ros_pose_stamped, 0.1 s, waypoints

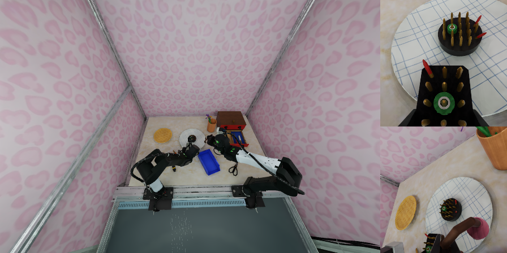R 333 -61 199, 83 36 -42, 1 -77 -63, 8. L 314 91 63, 78 -2 -63, -7 -100 -5, 48. Camera -134 87 887, 64 -1 -77, -2 -100 -1
right_pose: {position: {x: 0.3328, y: -0.0612, z: 0.1987}, orientation: {x: -0.829, y: 0.155, z: -0.446, w: 0.298}}
right_gripper: {position: 0.0077}
left_pose: {position: {x: 0.3136, y: 0.0909, z: 0.0629}, orientation: {x: -0.902, y: 0.043, z: -0.430, w: 0.008}}
left_gripper: {position: 0.0480}

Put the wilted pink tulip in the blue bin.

right_pose: {position: {x: 0.2938, y: -0.0806, z: 0.1857}, orientation: {x: -0.821, y: 0.156, z: -0.490, w: 0.250}}
right_gripper: {position: 0.0034}
left_pose: {position: {x: 0.3131, y: 0.0915, z: 0.0625}, orientation: {x: -0.902, y: 0.042, z: -0.429, w: 0.009}}
left_gripper: {position: 0.0363}
